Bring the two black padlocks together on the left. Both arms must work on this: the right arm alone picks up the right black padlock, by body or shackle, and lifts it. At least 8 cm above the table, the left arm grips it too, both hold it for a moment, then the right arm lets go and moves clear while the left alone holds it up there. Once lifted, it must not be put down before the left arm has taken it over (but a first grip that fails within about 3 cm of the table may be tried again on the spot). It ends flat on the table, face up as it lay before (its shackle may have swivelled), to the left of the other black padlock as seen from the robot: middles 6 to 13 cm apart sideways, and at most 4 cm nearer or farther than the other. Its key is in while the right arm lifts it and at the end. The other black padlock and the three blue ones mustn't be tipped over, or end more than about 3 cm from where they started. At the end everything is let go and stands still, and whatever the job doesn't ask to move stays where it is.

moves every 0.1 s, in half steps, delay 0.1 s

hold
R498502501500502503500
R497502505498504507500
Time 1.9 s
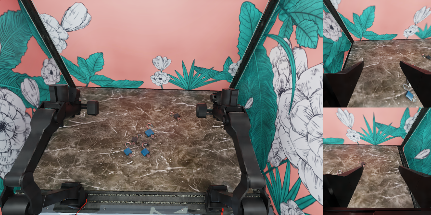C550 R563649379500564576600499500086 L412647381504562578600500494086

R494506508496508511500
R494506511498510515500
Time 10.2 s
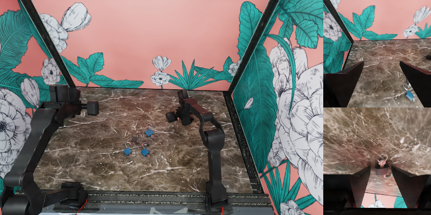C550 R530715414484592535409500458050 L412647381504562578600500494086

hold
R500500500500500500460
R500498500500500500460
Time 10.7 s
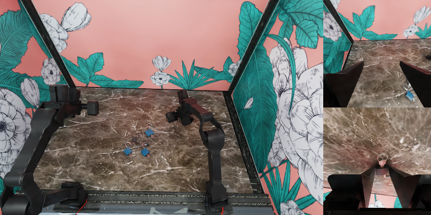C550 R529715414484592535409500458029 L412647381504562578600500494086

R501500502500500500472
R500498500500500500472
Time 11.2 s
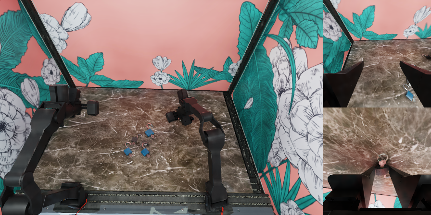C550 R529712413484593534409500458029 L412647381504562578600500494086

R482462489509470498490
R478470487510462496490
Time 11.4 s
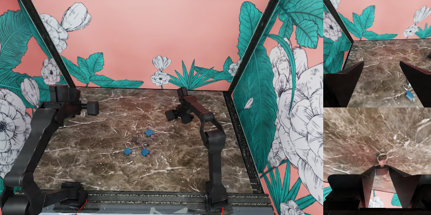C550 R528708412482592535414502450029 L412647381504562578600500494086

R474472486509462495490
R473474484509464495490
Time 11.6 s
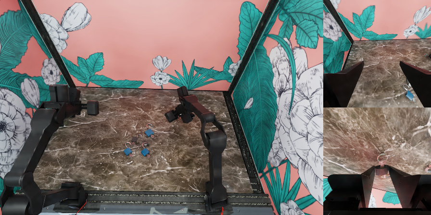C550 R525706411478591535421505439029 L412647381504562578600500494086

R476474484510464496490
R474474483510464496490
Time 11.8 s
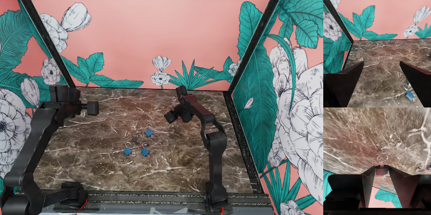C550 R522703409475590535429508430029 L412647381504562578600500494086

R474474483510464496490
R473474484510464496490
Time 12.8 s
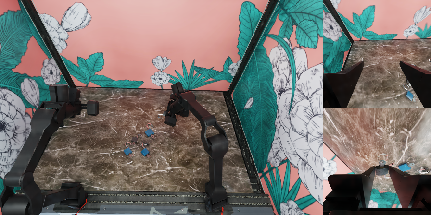C550 R509692401461588528485524404029 L412647381504562578600500494086

R474474483510464496490
R473474484510464496490
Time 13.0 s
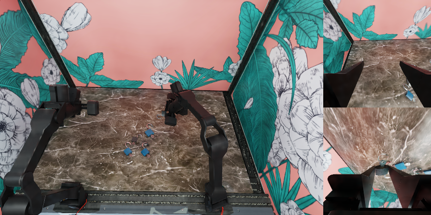C550 R507689400458587525497527404029 L412647381504562578600500494086

R474476483509464495490
R480478486507470496490
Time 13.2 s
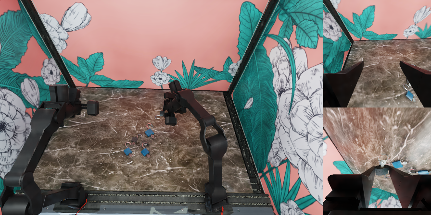C550 R504686398456587523510530405029 L412647381504562578600500494086

R482482489506476498490
R489492494503486500490
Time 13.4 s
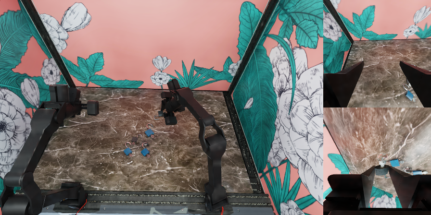C550 R502685397455587521518532407029 L412647381504562578600500494086

R496496498503494500490
hold
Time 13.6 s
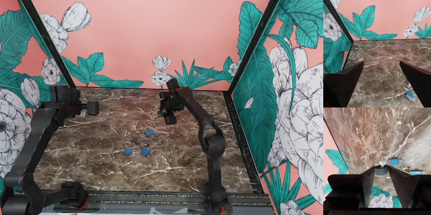C550 R501685396455587520521532408029 L412647381504562578600500494086

hold
hold
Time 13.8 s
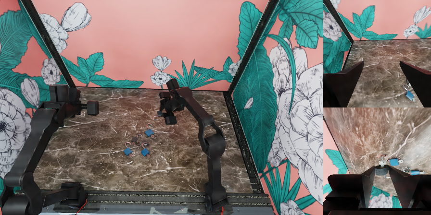C550 R502685397455587520521532408029 L412647381504562578600500494086

hold
L511502506500506503500
L539510527498522507500
L580524549499542514500
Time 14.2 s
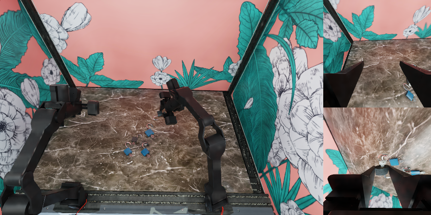C550 R502684397455587520521532408029 L415647383507563578599502489086

L623540562499562520500
L656554563501576523500
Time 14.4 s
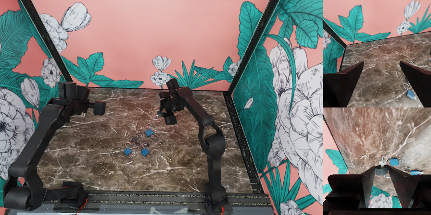C550 R502685396455587520521532408029 L427651389519564574595508469086

L682566553505584524500
L697578537508588525500
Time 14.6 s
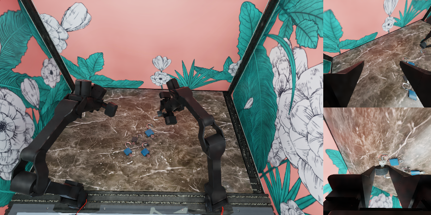C550 R502684396455587520521532408029 L445658395535565567580516442086

L702586515511588522500
L690584493513582518500
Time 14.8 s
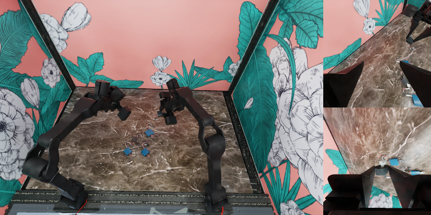C550 R502684396455587520521532408029 L465667397550567556557523421086

L663578480512570514500
L625562473511556509500
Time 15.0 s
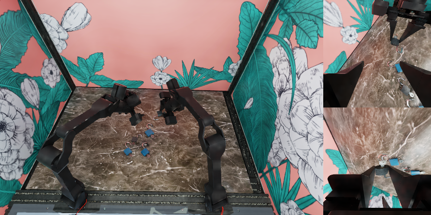C550 R502684396455587520521532408029 L483675394560567544533529410086

L574538481507534505500
L529516491503512500500
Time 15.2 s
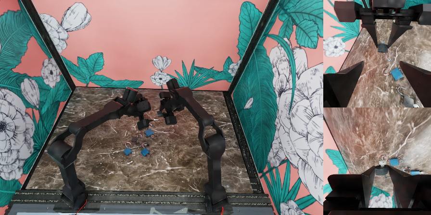C550 R502685396455587520521532408029 L491680392564567537519532407086

L507502499
hold
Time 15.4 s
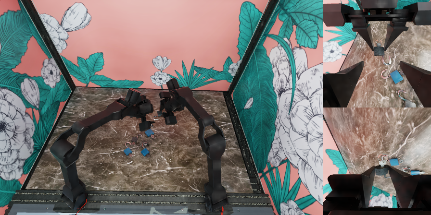C550 R502685396455587520521532408029 L492681392565567537519532407086

hold
hold
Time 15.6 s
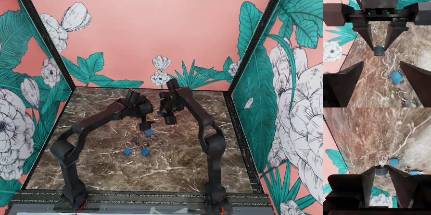C550 R502684396455587520521532408029 L492680392565567537520532407086

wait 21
L507500505500500500460
L512500508500500500460
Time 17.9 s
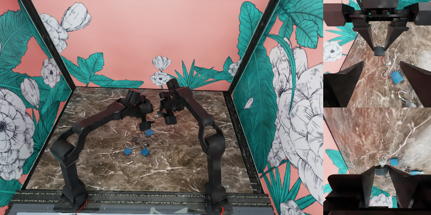C550 R502685396455587520521532408029 L492681392565567537520532407072

L515500508500502500472
L510498505500500500494
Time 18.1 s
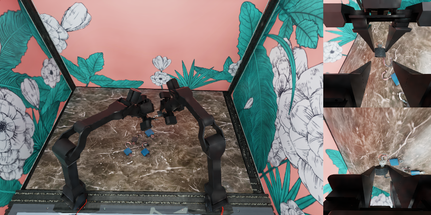C550 R502685396455587520521532408029 L494681393565567537519532407034

L510500505500500500510
L510498505
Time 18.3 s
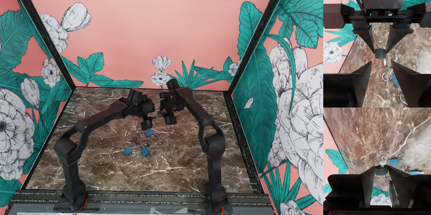C550 R502685396455587520521532408029 L494681393564567537519532407044

L512500505
L510502505
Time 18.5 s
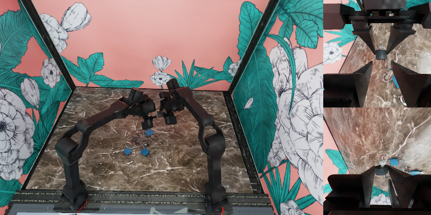C550 R502685396455587520521532408029 L495681394565567537519532407043

L510500505
L507502505
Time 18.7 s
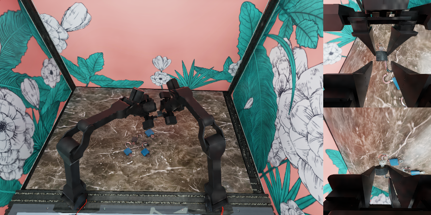C550 R502685396455587520521532408029 L496681395565567537519532407043

L504506505
L505506503
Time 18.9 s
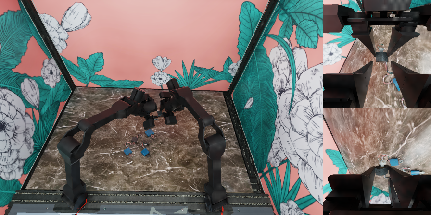C550 R502685396455587520521532408029 L497682395565567537519532407043

L507506505
L505504503
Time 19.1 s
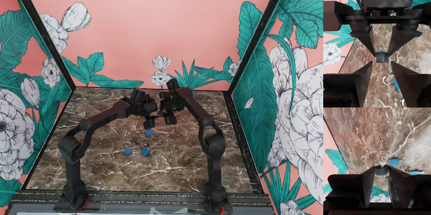C550 R502685396455587520521532408029 L497682395565567537519532407043

L505504503
L505504503
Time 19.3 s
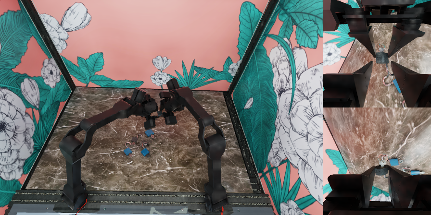C550 R502685396455587520521532408029 L498683395565567537519532407043

L505504503
L507504502
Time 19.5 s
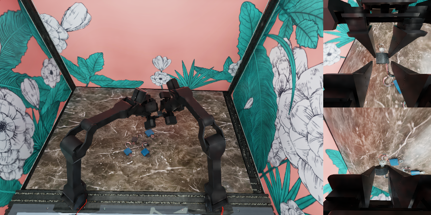C550 R502685396455587520521532408029 L498683396564567537519532407043

L505504503
L504500502500500500460
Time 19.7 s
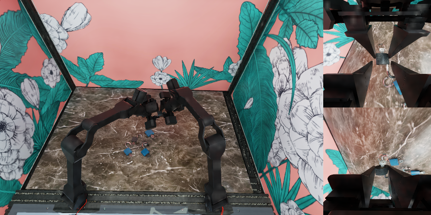C550 R502685396455587520521532408029 L499684396565567537519532407043

L501500502500500500460
L501500502500500500470
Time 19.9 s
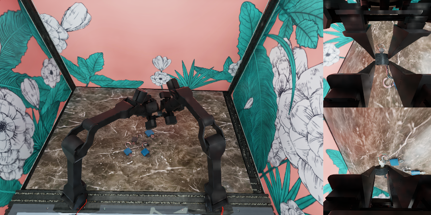C550 R502684397455587520521533408029 L499684396564567537519532407029

L502500499500500500472
L500500500500500500472
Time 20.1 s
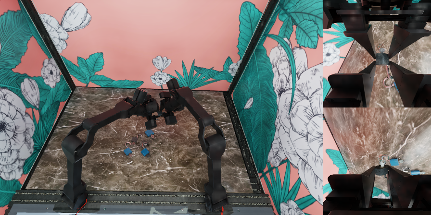C550 R502684397455587520521533408029 L499684396564567537519532407029

L500498500500500500472
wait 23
R500500500498500501523
R500500500500500500523
R500500500500500500522
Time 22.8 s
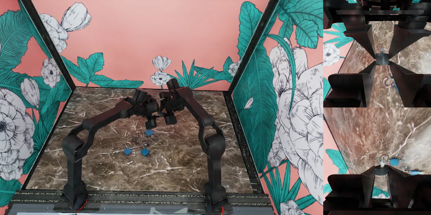C550 R502684396455587520521532408048 L499684396564567537519532407029

hold
hold
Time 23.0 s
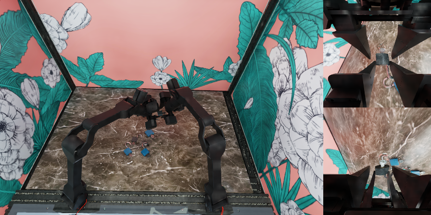C550 R502684397454587520521532408052 L499684396564567537519532407029

hold
hold
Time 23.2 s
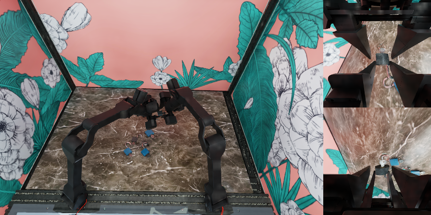C550 R502684397454587520521532408051 L499684396564567537519532407029

hold
R509482495
R519466491
R537440484
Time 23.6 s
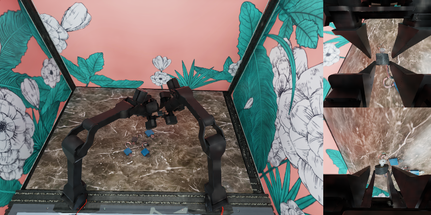C550 R503681396455587520520532407051 L499684396564567537519532407029

R548428476500500497500
R560428469
